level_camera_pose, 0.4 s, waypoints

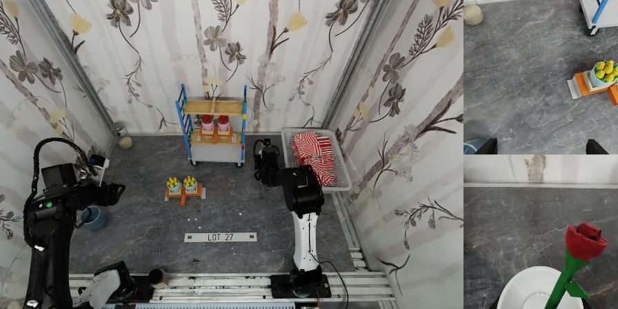R 156 853 686, -3 49 87, 100 1 3, 41. L -407 640 382, 13 71 69, 99 -1 -17, 70. Camera 891, 0 77 63, 100 0 0
R539713422497549587600501503041 L398660346513571569599499483070

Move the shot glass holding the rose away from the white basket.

R537716427489549587599501512031 L398660346513571569598499483070
